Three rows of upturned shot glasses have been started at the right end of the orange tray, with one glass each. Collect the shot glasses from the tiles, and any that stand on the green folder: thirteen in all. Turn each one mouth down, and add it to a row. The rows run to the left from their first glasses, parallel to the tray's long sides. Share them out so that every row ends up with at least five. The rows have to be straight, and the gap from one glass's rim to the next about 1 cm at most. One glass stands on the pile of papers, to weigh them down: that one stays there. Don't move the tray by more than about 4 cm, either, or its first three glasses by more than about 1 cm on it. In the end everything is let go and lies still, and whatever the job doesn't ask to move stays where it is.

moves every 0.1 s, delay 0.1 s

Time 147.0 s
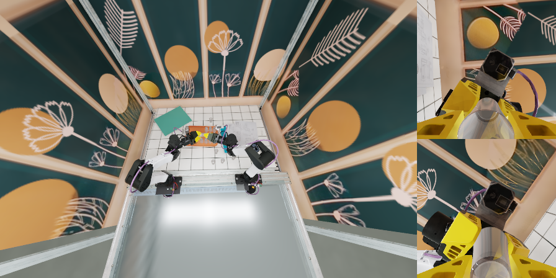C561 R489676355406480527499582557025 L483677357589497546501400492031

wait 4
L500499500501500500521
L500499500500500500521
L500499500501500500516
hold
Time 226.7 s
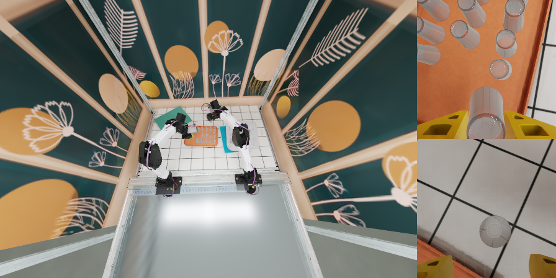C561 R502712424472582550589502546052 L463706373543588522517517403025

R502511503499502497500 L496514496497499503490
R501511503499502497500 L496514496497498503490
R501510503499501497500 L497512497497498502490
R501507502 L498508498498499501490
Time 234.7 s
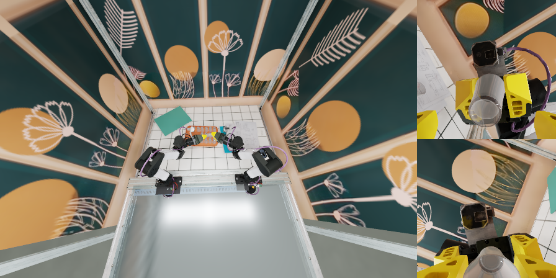C561 R502678358412483545502592539031 L493681356594488533507414449069

R508489493504503505490 L506476500510499493500
R506489494504502504490 L506474500510499493500
R504488495504501504490 L504475500510499493500
R502488496504500503490 L504478501510499493500
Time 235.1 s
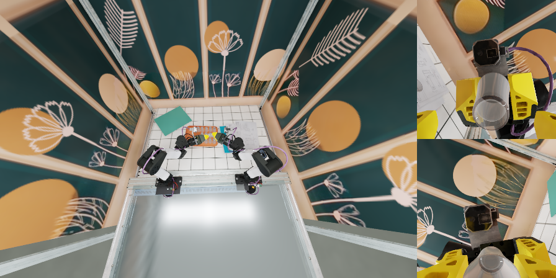C561 R504678358414481547501592539031 L496682355594489531506414450069

R501491496503500502490 L505479501509499493500
R500496498 L505479500509499493500
L502476499510498493500
R500503500 L499475500510497493500
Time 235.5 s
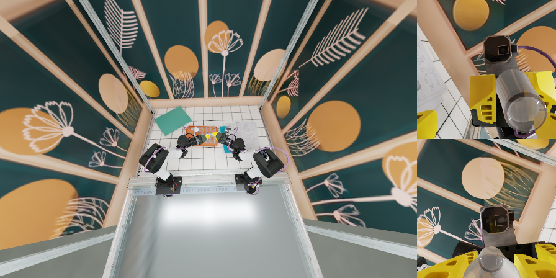C561 R505675357415477547499590543031 L499683356595489529505413451069

R500503500 L497476501510497493500
R500503500 L496476501510497493500
R500502500 L497476500510497493500
L497476500510497493500
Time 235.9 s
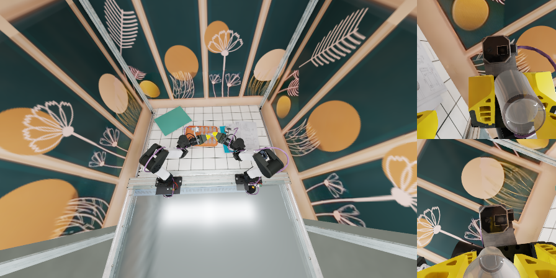C561 R505675357415477547499591542031 L499683356595489529505413450069

L497477500509498494500
L497480499508498495500
L498485498507499496500
L498489498505499497500
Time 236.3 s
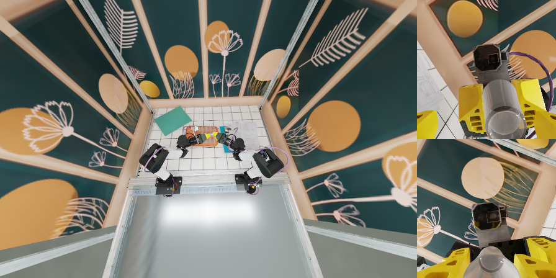C561 R505675357415477547499591542031 L499679356594484530503416447069

L498492498504500498500
L499496498
L499498499
L500500499
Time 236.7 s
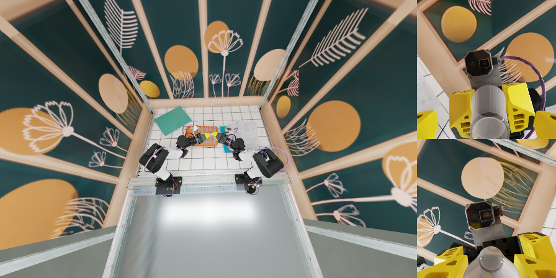C561 R505675357415477547499591542031 L499677356593481530501417444069

hold
hold
hold
R499502501
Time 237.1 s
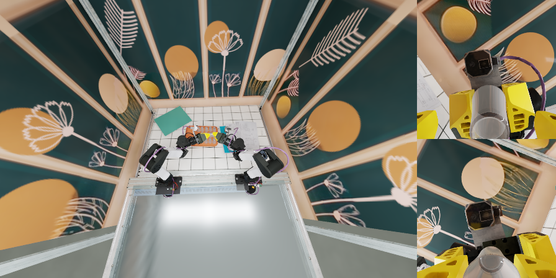C561 R505675357415477547499591542031 L498677356593481530501418443069

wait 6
L500500499500500500460
L500500499500500500460
L500501499499500500460
L500501499499500501480
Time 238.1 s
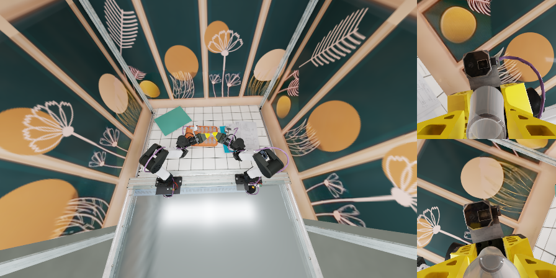C561 R505675357415477547499591542031 L498676356593480530501418443028

L500501500499500501486
L500502500499500501486
L500502500499500500486
hold
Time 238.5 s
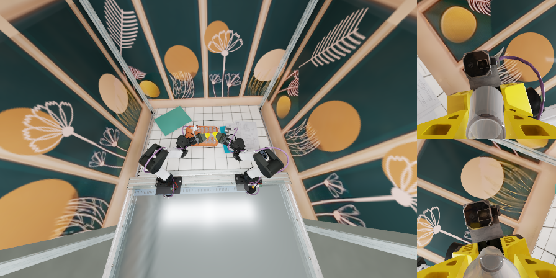C561 R505675357415477547499591542031 L498676356593481530501418443025

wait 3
R500500500500500500522
R500500500500500500522
R500500500500500500516
hold
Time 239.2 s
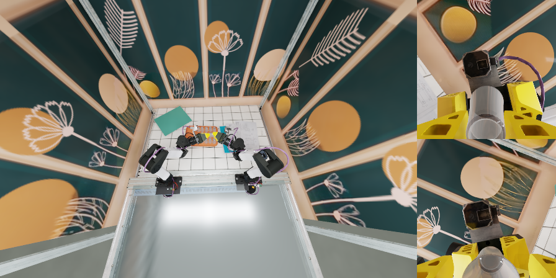C561 R505675357415478547499591542051 L498676356593481530501418443025

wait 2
R507494503503501501500 L493502501502502505490
R515489506505503502500 L487503502505503510490
R519477511507505504500 L481506505508506517490
R520466514510507505500 L476508509510507522490
R515457511512506506500 L479513512510509525490
